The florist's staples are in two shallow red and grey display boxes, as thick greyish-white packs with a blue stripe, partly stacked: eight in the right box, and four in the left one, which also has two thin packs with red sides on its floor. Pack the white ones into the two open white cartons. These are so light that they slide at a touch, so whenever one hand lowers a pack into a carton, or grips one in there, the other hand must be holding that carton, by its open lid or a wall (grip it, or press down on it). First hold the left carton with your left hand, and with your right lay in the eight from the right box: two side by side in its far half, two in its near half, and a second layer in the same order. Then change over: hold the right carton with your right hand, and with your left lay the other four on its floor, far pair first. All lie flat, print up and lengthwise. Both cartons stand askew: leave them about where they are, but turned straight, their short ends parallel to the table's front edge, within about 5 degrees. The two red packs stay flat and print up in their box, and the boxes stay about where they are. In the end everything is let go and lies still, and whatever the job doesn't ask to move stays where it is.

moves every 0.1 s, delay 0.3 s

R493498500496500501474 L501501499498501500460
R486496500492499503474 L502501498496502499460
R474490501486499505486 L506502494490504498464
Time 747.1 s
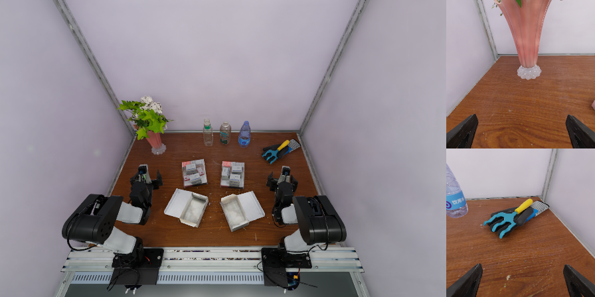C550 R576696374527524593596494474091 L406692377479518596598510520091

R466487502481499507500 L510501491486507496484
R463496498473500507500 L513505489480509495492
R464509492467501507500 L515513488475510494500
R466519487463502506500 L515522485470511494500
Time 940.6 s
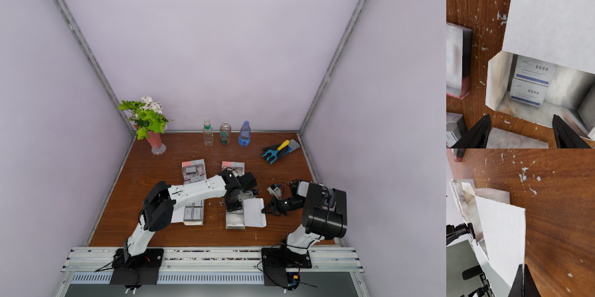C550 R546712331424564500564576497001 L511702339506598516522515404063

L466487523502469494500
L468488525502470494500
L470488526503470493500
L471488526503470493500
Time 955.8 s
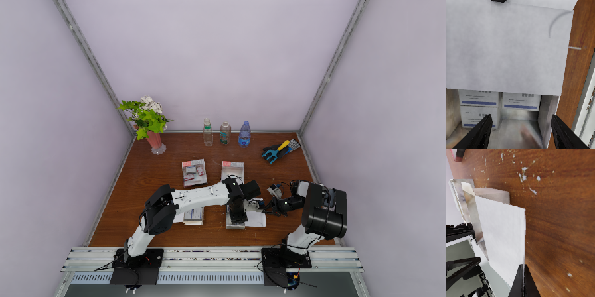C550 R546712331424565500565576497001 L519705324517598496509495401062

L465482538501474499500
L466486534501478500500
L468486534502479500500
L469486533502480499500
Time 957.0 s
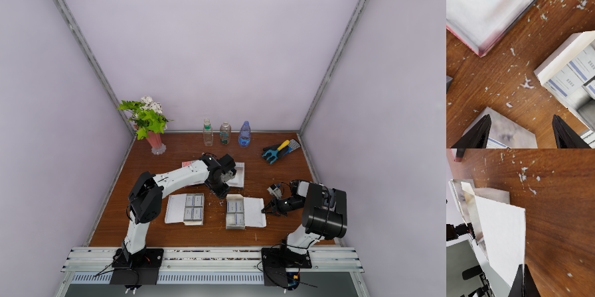C550 R546712331424565500565576497001 L494702352512599503570493429063

L468488533503481501500
L470488531502482501500
L469489534502481501500
L468492535501481502500
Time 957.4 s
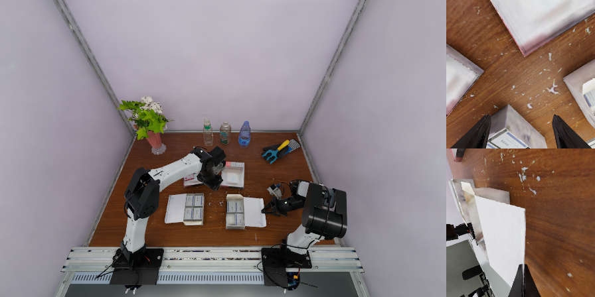C550 R546712331424565500565576497001 L485702362511599505582493444063

L468497532500482503500
L467500531499481503500
L466499531499481503500
L468497530500482503500
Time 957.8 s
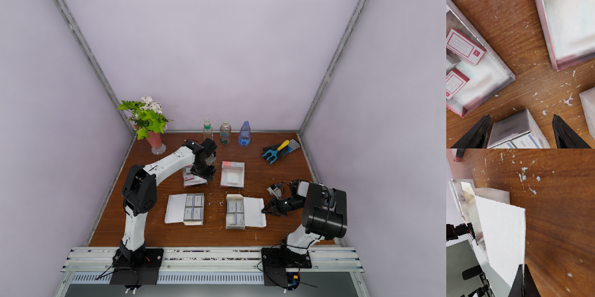C550 R546712331424565500565576497001 L477700373511599508591493460063

L466497532500480503500
L465498531499479504500
L469498526499482504500
L470503523498482504500
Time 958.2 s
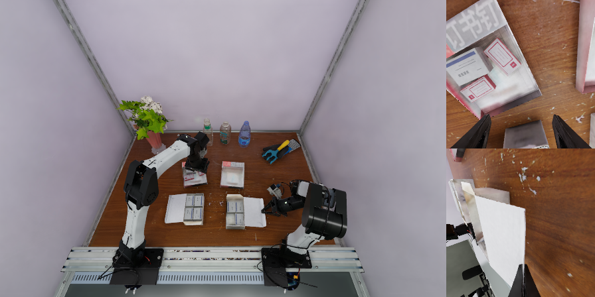C550 R546712331424565500565576497001 L469701382509599508597494475063

L473506517498483504500
L477506515499485504500
L481508511499488503500
L485508508500490503500
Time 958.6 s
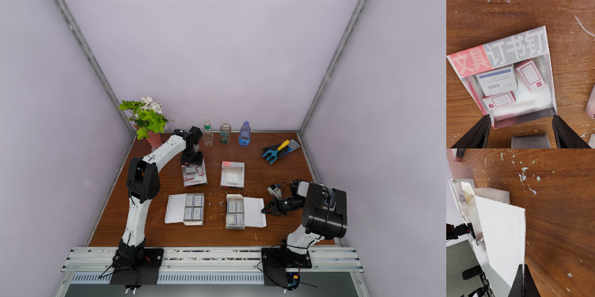C550 R546712331424565500565576497001 L461702392505600508600495496063

L488507507500492503500
L489507507501493503500
L489507508501494502500
L488507508501494502500
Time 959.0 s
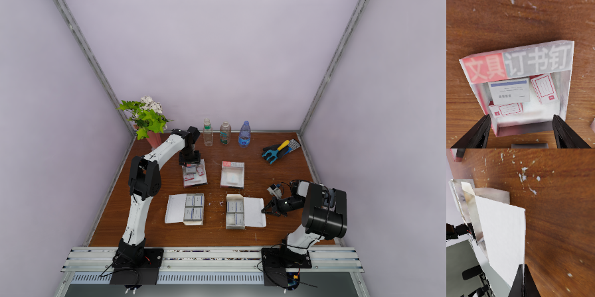C550 R546712331424565500564576497001 L458706394503600506600496505063

L488507508501494502500
L488509507501494503500
L490507505501496503500
L491505504500497503500
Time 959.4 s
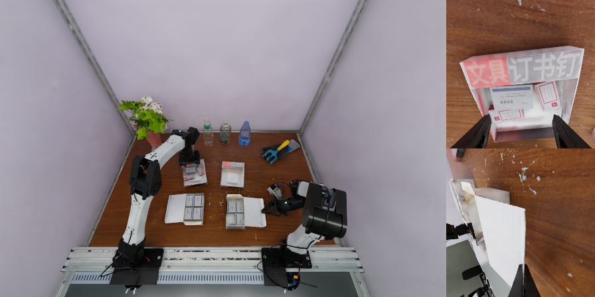C550 R546712331424565500564576497001 L457708395503600506599496510063

L491503502500498503500
L491502502500498503500
L491500503501498502500
L491499503501498502500
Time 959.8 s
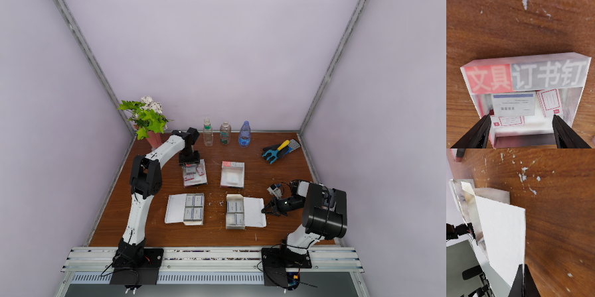C550 R546712331424564500564576497001 L457710396502600506599497512063

L492499502
L494499501
L498500500
hold
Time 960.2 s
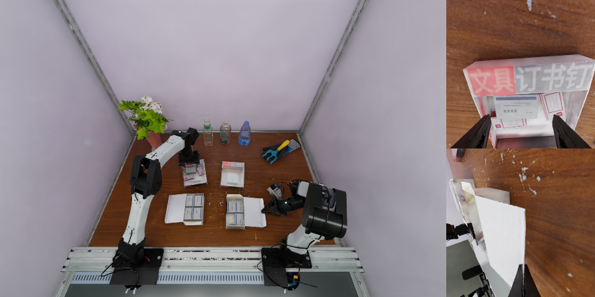C550 R546712331424564500564576497001 L455710397501600507599498513063

hold
hold
hold
L501498500
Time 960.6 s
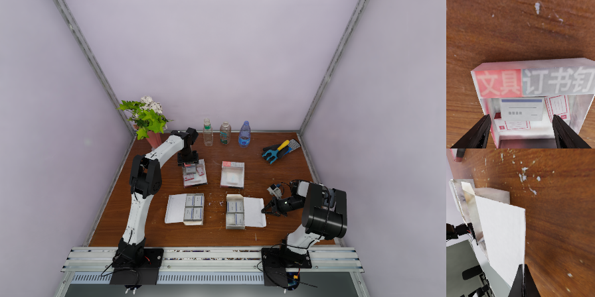C550 R546712331424564500564576497001 L454710397500600507599499514063

hold
L501498500
L501498500
hold
L501503500499500500500
L501507500
L501511500498500500500
L501514500
L501516499497500501500
L501519499496500501500
L500520498496500501500
L500517499497500501500
L501513500
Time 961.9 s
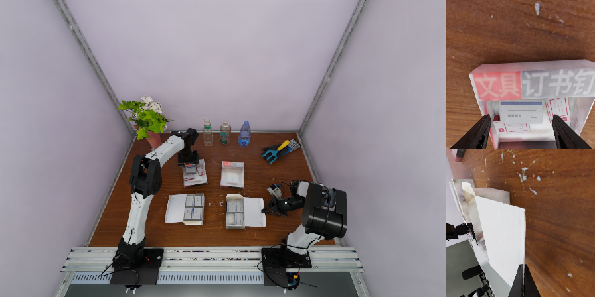C550 R546712331424564500564576497001 L454712397500600507599499514063

L501512500
L500512499
L499512498497500501500
L499511498497500501500
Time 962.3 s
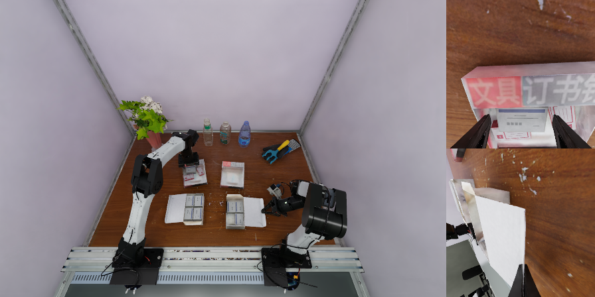C550 R546712331424564500564576497001 L454714397500600506599500514063

L499511498497500501500
L500509499
L500507499
L501503500
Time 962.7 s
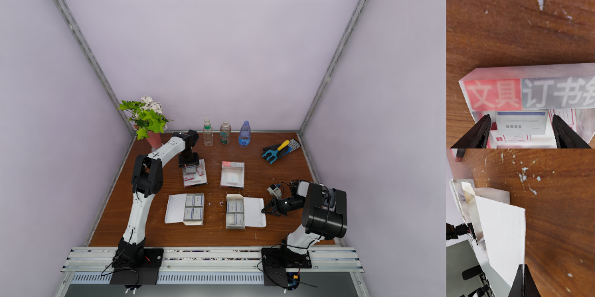C550 R546712331424564500564576497001 L454715397500600505599500514063

hold
L501498501
L500498501
L500498501
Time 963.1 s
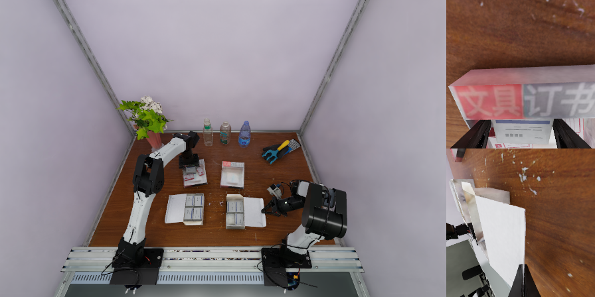C550 R546712331424564500564576497001 L454717397499600503599501514063

L501498501
L501498501
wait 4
L500501499499500500480
L499501499499500500480
L500501499499500500489
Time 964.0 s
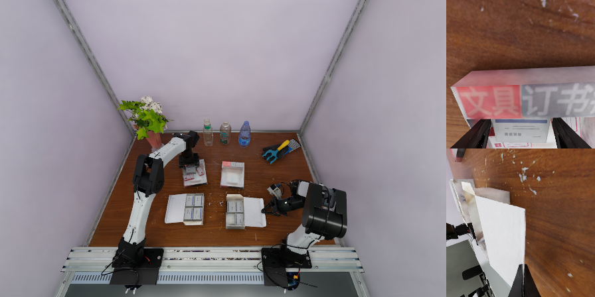C550 R546712331424564500564576497001 L454717397499600504599500514063

hold
hold
hold
L500495497500500499481
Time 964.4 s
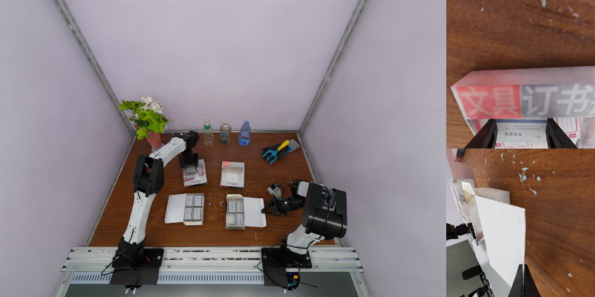C550 R546712331424564500564576497001 L454717397499600504599500514047

L500489496
L501477496502500498490
L500465496504500497490
L501455496504507497490
L502444498505514497490
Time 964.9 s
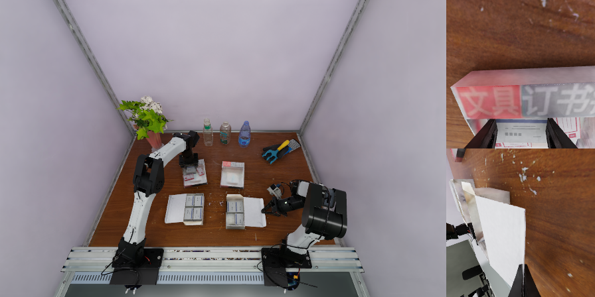C550 R546712331424564500564576497001 L454717397499600504599500514047

L508438495506521496490
L512438489506525496490
L515450479504527497490
L519462475504529498490
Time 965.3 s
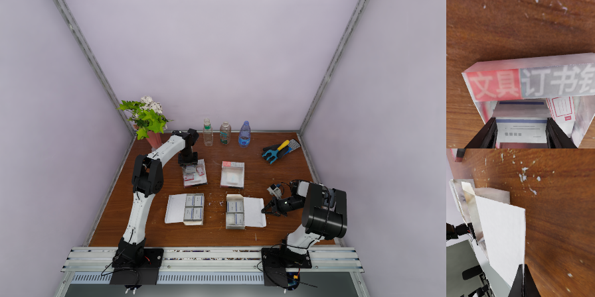C550 R546712331424564500564576497001 L455711396500600503600499508047

L526473469504529498490
L529482464503528498490
L526485471504522497490
L528484474506521496490
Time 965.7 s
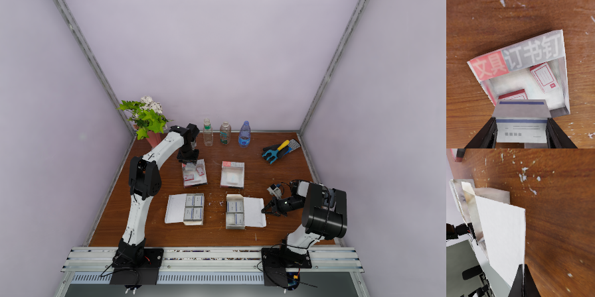C550 R546712331424564500564576497001 L459700390503600504598498481047

L529483475507521495490
L525482478507518495490
L529482476507520494490
L530483474507520494490
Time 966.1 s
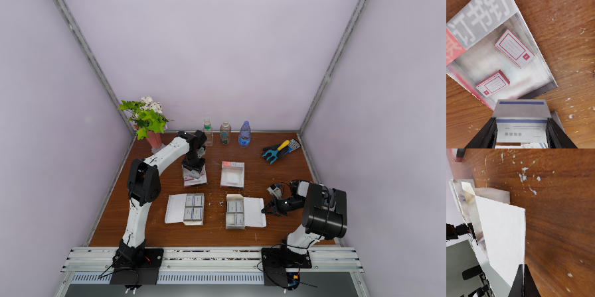C550 R546712331424564500564576497001 L467701379502600501592498460047

L526484476506518495490
L528484474506519495490
L529485473506520494490
L525486475505518494490
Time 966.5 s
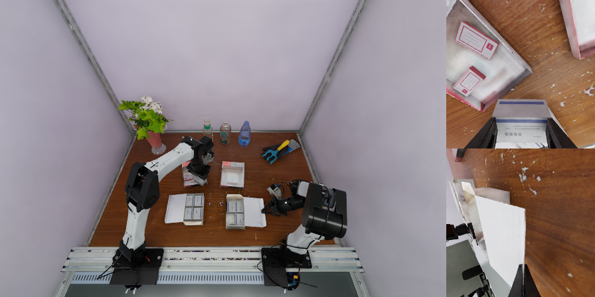C550 R546712331424564500564576497001 L474700369503600500582497443047

L527485473505519494490
L529485472505520494490
L526486474505518494490
L528486472504519494490
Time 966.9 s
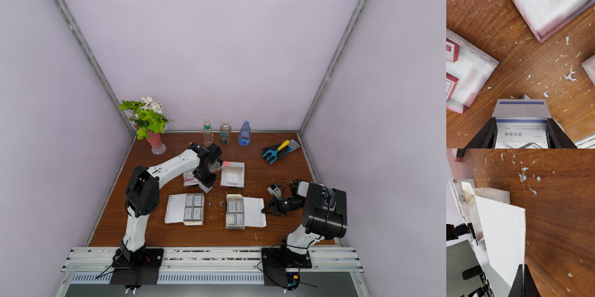C550 R546712331424564500564576497001 L482700360505600500571497429047

L528486471504520494490
L525486474504518494490
L527486471504519494490
L528486469503520494490
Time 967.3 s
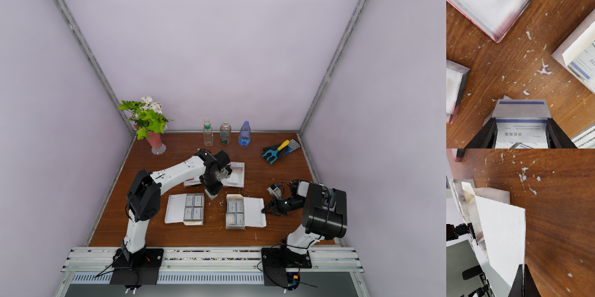C550 R546712331424564500564576497001 L490700351505600500556497417047

L525486473503518493490
L527486471503519493490
L528487472503519493490
L527487474503518494490
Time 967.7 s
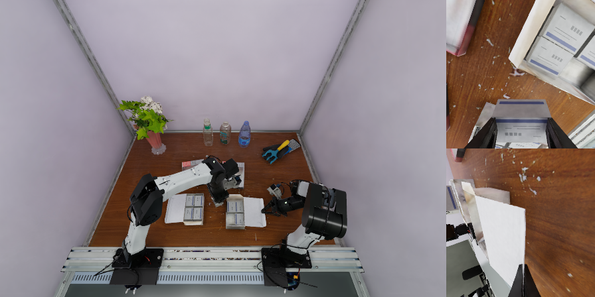C550 R546712331424564500564576497001 L497701340506600499540496408047

L527488476502519493490
L525489481502517494490
L520494485501516495490
L516497489501512496490
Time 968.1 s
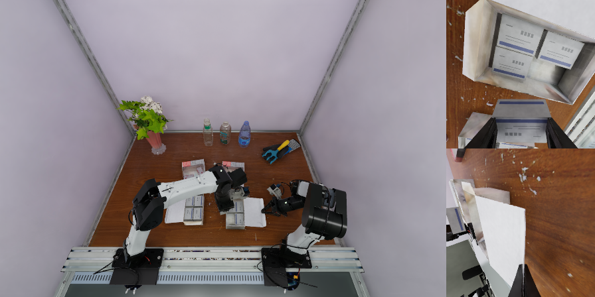C550 R546712331424564500564576497001 L503700332507600498525497403047

L512500490500511497490
L512501491500510496490
L512501492500509496490
L512501492501509496490
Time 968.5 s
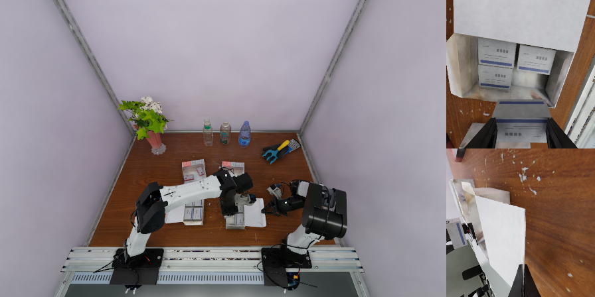C550 R546712331424564500564576497001 L508699327509600498510497401047

L512502492501508496490
L512502492501508496490
L511502494500507496490
L509502496500506496490
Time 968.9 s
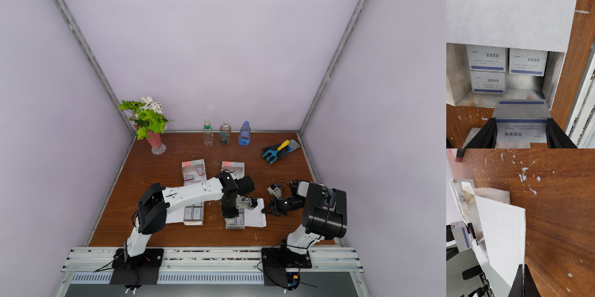C550 R546712331424564500564576497001 L509700325508600497504497400047

L507500497500504497490
L507499498500503496490
L506499498500503497490
L506499498500502497490
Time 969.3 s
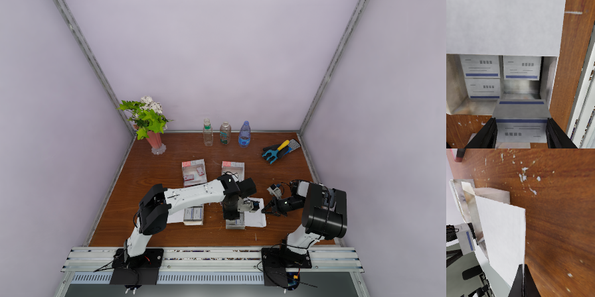C550 R546712331424564500564576497001 L510701324509600497500497400047

L505499498500502497490
L504499498
L502499498
hold
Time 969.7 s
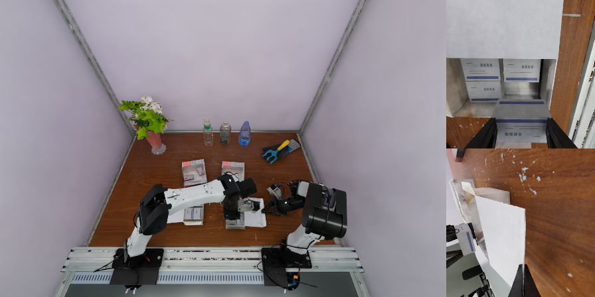C550 R546712331424564500564576497001 L511701324510599497498497400047

hold
L498499500
L499498500
L499497500
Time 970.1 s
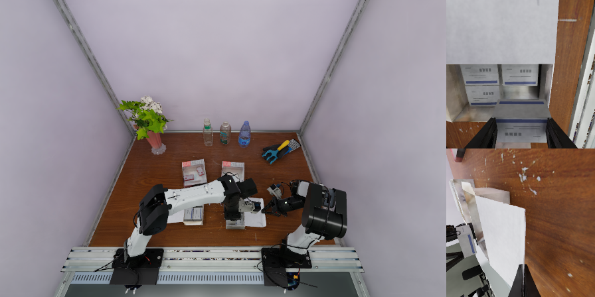C550 R546712331424564500564576497001 L512701324511599497497497400047

L500497501
L500497501
L500497500
L500497500
L500501501500500500507
L501505501500499501500
L500511501500499502500
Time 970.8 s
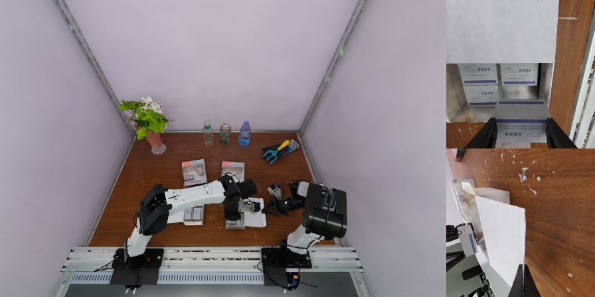C550 R546712331424564500564576497001 L512702323511599496497497400047

L500518501499500504500
L497523502499500506500
L494527501499500508500
L494530502499500509500
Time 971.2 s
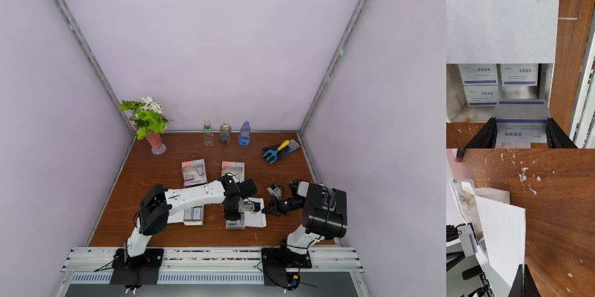C550 R546712331424564500564576497001 L512702323511599497497497400048

L495531502499500508500
L497531502499500508500
L498531503500500507500
L499529504500500506500
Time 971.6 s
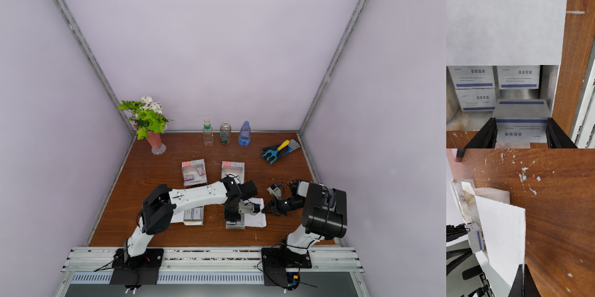C550 R546712331424564500564576497001 L512706323507600495497495400048

L500526505501500505500
L500520504501500504514
L499516504501500503512
L498513503501500503507
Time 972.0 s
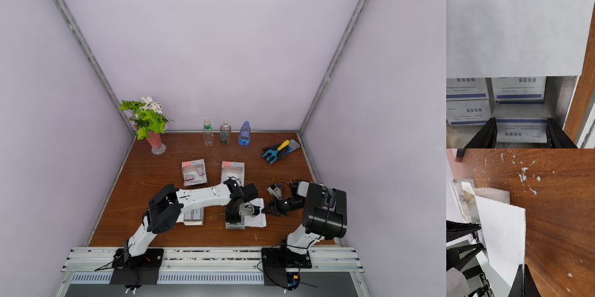C550 R546712331424564500564576497001 L512713324503600494497494400048

L497512502501500503500
L496512502500500504500
L496512502500500504500
L496505502501500503500
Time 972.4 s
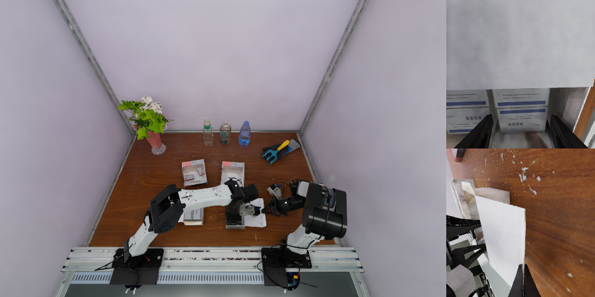C550 R546712331424564500564576497001 L512714324504600495497495400059

L498495502502500501500
L498482501502500498500
L499472501502500496500
L499460500503500494500
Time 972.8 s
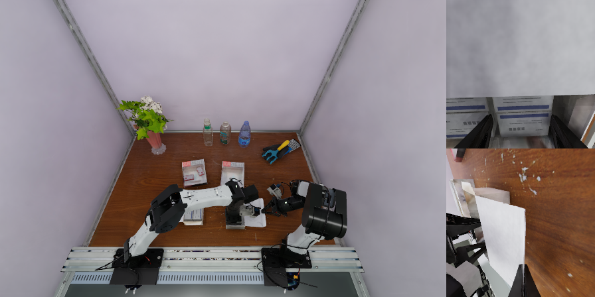C550 R546712331424564500564576497001 L512716324502600495497495400059

L499449500504500492500
L493442502503500492500
L486440503503500494500
L486451503501500496500
R500500500500500500536 L475463505501495498500
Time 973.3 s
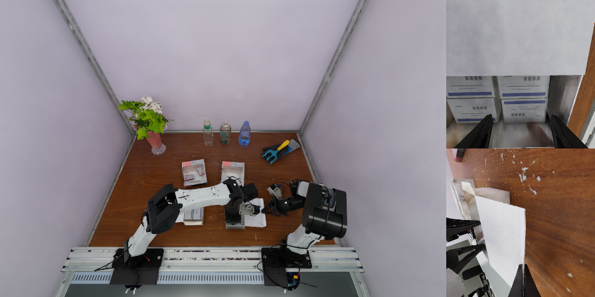C550 R546712331424564500564576497001 L512709325505600497497497400059

R500500500500500500536 L465472509501490498500
R500500500500500500524 L462479508500488499500
R506495500 L460481509501487498500
R512489500 L462483510501487497500
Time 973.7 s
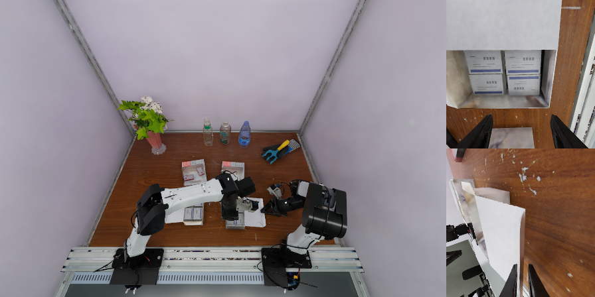C550 R546712331424564500564576497024 L508699325508600498497499400059

R517485501 L457486510501487498500
R514488500 L471486509502490497500
R514485497 L472486510502491496500
R516481495 L469487510502490496500
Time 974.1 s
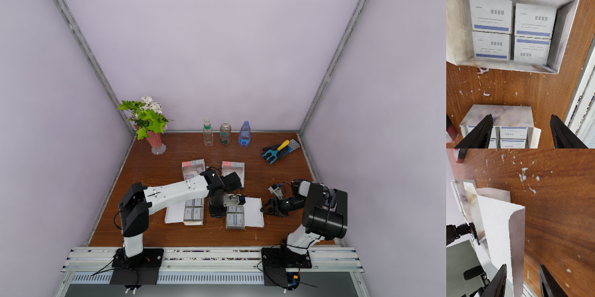C550 R548711331423564501564577496036 L494696327506600498509498400059

R521476496 L460488510502489497500
R515482496 L470487509502491497500
R511482493498497501500 L471487508502491497500
R509480491498497501500 L468489508502491497500
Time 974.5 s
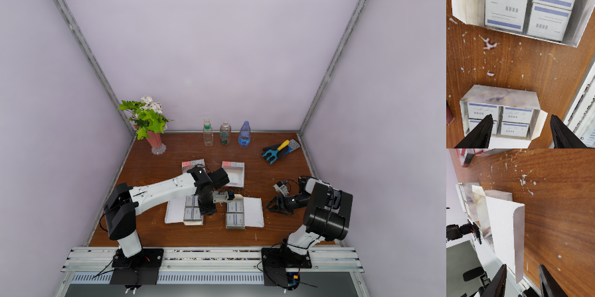C550 R555705333424565503565576497036 L481695331506600499520498402059

R513476494 L458490508501490498500
R510481495 L469489507502492497500
R504488494 L470488507502493497500
R500494494498497501500 L466490505501492498500
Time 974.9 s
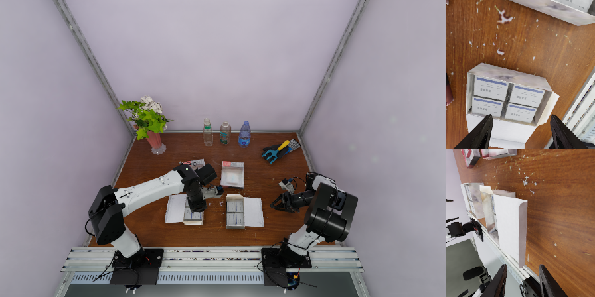C550 R558700332424565502564576497036 L472694333507600500529498404059

R500496495 L458491506501491499500
R501497497 L467490504501493498500
R501497498 L468490503501494498500
R501498499 L466492503500494499500
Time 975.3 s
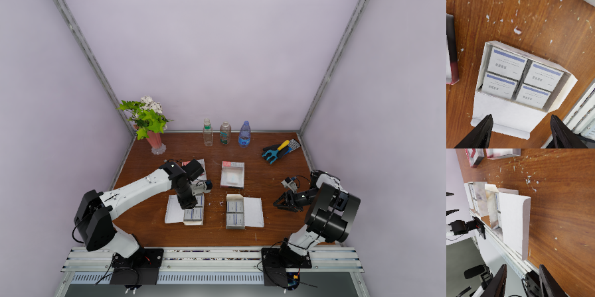C550 R560697332423564501564577497036 L460692337507600502540499408059

L458492504500492499500
L468492502500494499500
L470492500500495498500
L472492499500495498500
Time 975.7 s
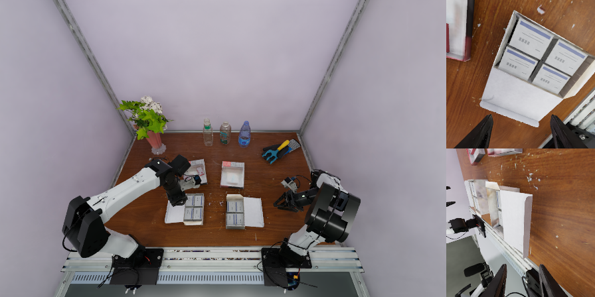C550 R560696331423564500564577498036 L450691340508600504547500412059

L471493499499494498500
L473492499500495498500
L480493498500497498500
L485494497
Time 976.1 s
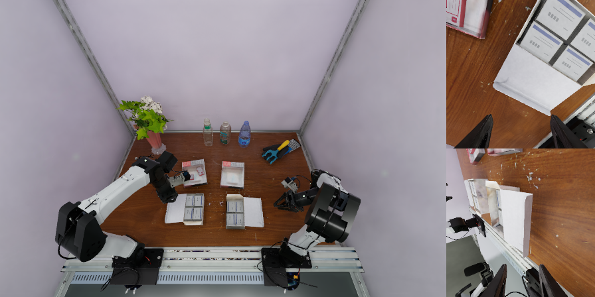C550 R560696331423564500564577498036 L438690343507600505556500417059

L488494496500498498500
L490494496
L491494496500498498500
L492494496
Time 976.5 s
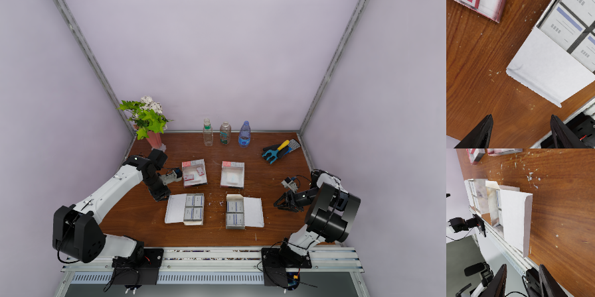C550 R560696331423564500564577498036 L432690344506600505559500419059

L492494496500498498500
L492494496500498497500
L495494496501499497500
L498494495
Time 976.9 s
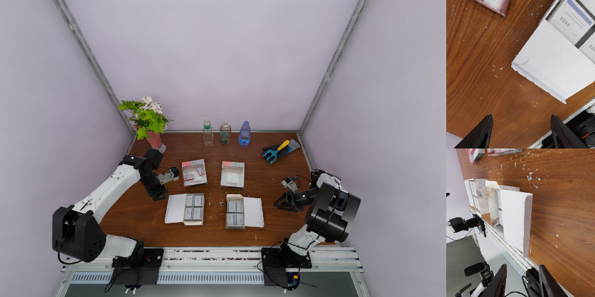C550 R560696331423564500564577498036 L429690345506600505560500420059

L501494495
L502494495
L502494495
L501494495
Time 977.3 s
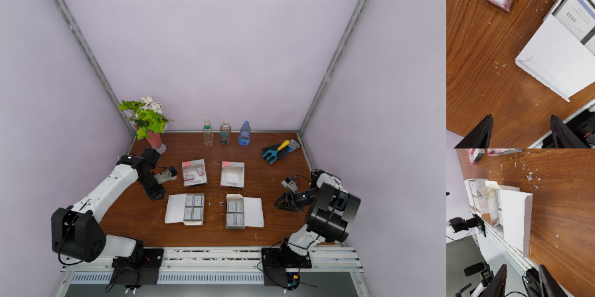C550 R560696331423564500564577498036 L428689345506600505561500421059

L501495496
L500498497
L500500498
hold
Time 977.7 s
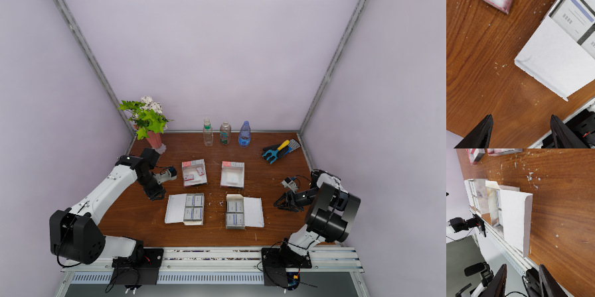C550 R560696331423564500564577498036 L428688344508600506561500421059

hold
hold
hold
hold
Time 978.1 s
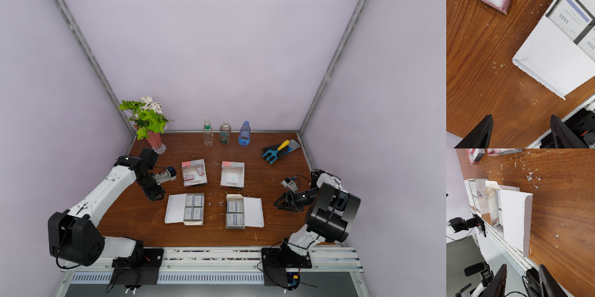C550 R560696331423564500564577498036 L428688344509599505561499421059

hold
hold
hold
hold
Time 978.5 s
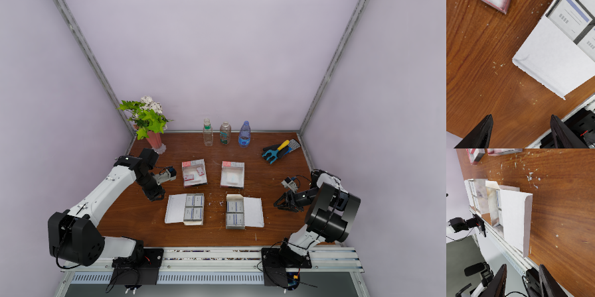C550 R560696331423564500564577498036 L428688343509599505561499421059

hold
hold
hold
hold
